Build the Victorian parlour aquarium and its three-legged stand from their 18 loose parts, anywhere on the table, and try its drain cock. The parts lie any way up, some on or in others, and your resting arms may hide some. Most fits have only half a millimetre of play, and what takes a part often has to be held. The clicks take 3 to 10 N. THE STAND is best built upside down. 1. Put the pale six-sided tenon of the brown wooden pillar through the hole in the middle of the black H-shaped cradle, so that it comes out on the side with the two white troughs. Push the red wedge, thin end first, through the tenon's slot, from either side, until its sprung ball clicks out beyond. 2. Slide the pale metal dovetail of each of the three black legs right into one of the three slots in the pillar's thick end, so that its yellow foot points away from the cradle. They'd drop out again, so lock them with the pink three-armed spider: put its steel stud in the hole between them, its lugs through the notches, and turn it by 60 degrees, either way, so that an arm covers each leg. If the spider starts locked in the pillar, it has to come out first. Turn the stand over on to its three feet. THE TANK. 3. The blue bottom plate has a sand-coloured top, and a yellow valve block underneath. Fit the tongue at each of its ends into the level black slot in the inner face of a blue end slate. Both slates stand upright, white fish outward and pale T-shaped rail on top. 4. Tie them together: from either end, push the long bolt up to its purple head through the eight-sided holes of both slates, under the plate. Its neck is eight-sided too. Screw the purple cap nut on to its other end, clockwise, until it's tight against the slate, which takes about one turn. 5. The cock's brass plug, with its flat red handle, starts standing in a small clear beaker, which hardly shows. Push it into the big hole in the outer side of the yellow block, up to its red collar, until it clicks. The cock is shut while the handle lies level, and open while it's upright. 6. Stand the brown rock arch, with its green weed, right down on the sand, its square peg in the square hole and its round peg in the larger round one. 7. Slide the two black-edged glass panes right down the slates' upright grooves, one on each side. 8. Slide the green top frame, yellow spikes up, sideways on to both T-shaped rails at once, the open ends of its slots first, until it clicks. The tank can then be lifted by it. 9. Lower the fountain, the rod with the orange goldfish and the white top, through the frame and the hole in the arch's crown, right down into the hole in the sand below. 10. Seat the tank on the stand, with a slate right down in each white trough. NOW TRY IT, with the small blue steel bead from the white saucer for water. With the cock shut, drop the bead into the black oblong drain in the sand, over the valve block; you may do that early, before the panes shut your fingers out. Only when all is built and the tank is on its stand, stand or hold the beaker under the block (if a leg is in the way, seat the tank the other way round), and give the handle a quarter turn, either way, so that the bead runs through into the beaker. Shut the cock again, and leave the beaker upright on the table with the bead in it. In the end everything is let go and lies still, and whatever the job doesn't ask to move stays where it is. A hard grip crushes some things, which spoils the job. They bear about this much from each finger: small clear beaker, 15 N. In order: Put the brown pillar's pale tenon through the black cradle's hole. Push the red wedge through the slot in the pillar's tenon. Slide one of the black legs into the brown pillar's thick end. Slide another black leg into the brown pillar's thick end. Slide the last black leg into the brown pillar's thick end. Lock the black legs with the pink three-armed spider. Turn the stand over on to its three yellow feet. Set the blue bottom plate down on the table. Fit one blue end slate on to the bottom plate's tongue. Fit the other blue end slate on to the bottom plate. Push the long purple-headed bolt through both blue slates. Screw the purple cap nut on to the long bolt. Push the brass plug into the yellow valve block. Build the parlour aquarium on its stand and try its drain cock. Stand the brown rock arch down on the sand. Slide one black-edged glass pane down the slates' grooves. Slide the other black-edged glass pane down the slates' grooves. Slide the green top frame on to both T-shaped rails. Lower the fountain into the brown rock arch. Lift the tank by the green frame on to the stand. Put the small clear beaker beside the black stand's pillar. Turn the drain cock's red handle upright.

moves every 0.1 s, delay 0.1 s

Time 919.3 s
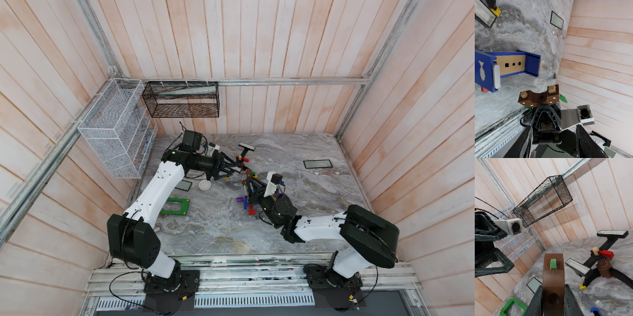C551 R513662360449492586572550547020 L498650362587548515545413520044

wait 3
R502502501500500492490
R503504501500500484490
R505507502500499476490
R504511503499498471490
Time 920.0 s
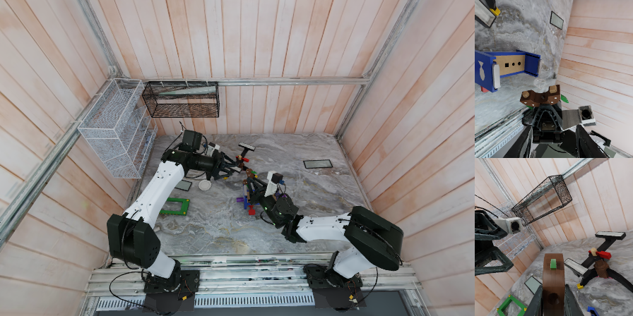C551 R514661360449495586576544548020 L498650362587548515545413520044

R503516504498497468490
R501518504497496467490
R500517503497495467490
R501517503497494467490
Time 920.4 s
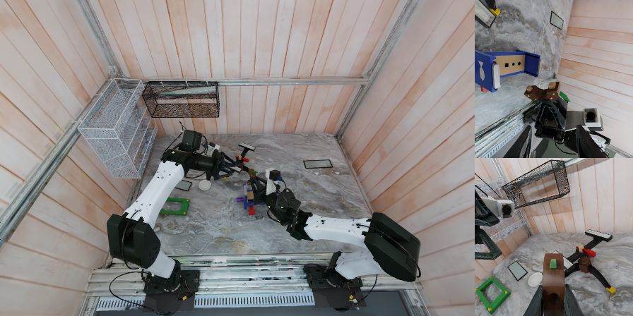C551 R516664361448510585584523549020 L498650362587548515545413520044

R502516502496493468490
R504516502496492468490
R505515501495491468490
R505515501495490469490
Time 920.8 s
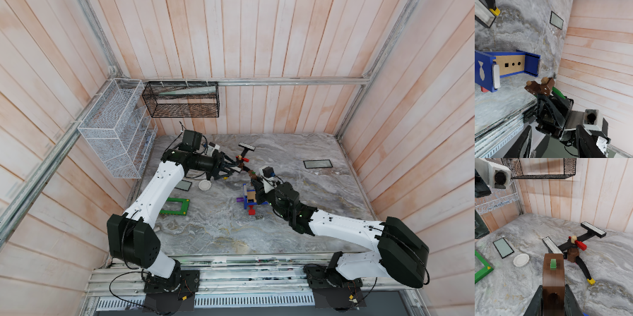C551 R518666362447527581584501554020 L498650362587548515545413520044

R506515500494490469490
R507516499494489470490
R507516498493488470490
R508516498492487471490
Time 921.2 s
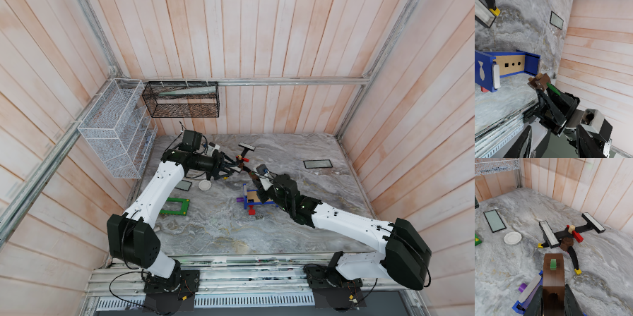C551 R520668363449543575577483562020 L498650362587548515545413520044

R508518498491486471490
R508522498489485471490
R509526496487484471490
R509527495486483471490
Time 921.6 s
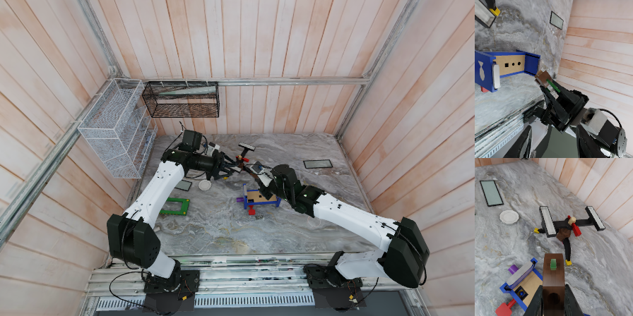C551 R522669364453558566563470571020 L498650362587548515545413520044

R510525494486482473490
R511525493485482474490
R512525492484481475490
R513525491483480476490
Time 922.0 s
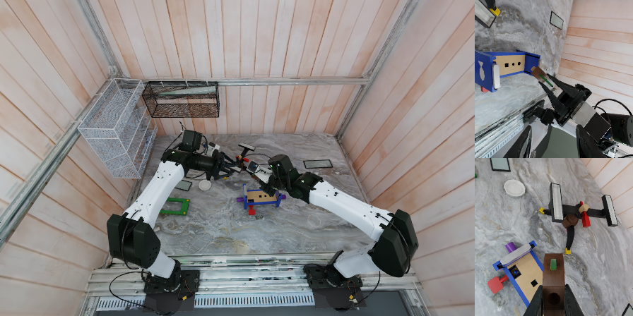C551 R524672365459574554545465582020 L498650362587548515545413520044

R513525489481479478490
R514524488480478479490
R514524486479478481490
R515524485477477483490
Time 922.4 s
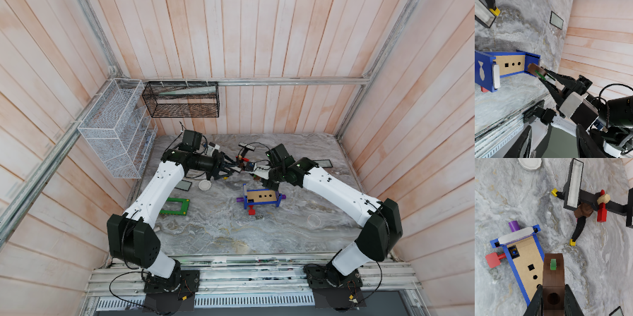C551 R526674367464584539527469591020 L498650362587548515545413520044

R516524482476477485490
R516523481475477486490
R514525479476479489490
R513526478478481491490
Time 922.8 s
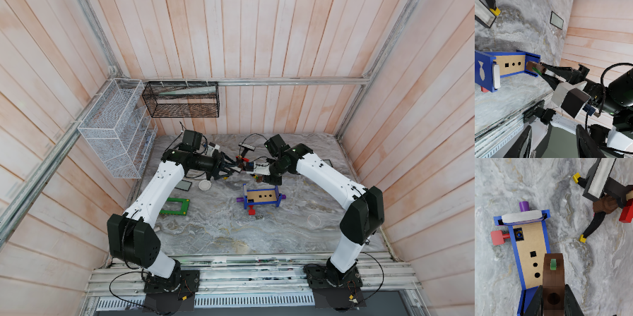C551 R529678369469593518504482598020 L498650362587548515545413520044

R511529477481486493490
R508529479484490495490
R505522482488494496490
R505524483489496496490
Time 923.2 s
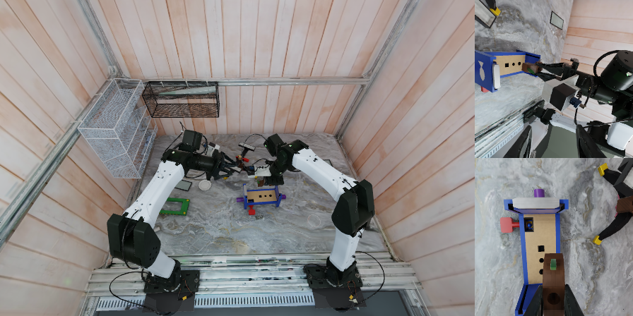C551 R530682367471595508494490599020 L498650362587548515545413520044

R505527484489497496490
R505527485490498497490
R504523486490498497490
R504521487491498497490
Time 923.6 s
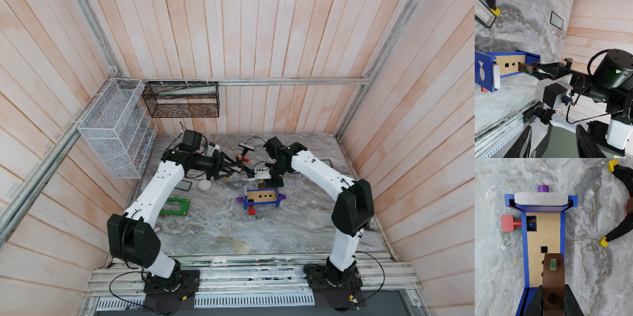C551 R531686366472596507493491599020 L498650362587548515545413520044

R504520488491498497490
R504523487490499497490
R505524486490499497490
R504523486490499497490
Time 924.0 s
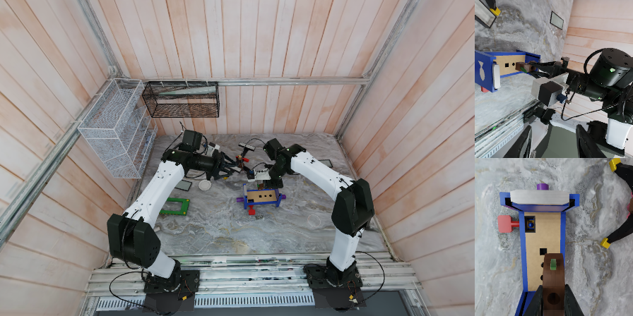C551 R531688367471596507492490599020 L498650362587548515545413520044

R505520486490499497490
R504516487490499497490
R505515487490499497490
R505515486490499497490
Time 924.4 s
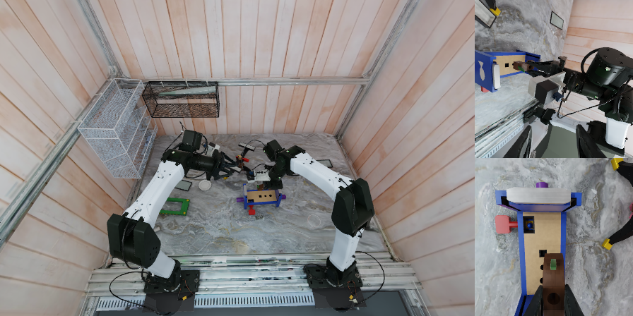C551 R531690367471595507492490599020 L498650362587548515545413520044

R505515486490499497490
R505515486490499497490
R506516485489499496490
R506516485489499496490
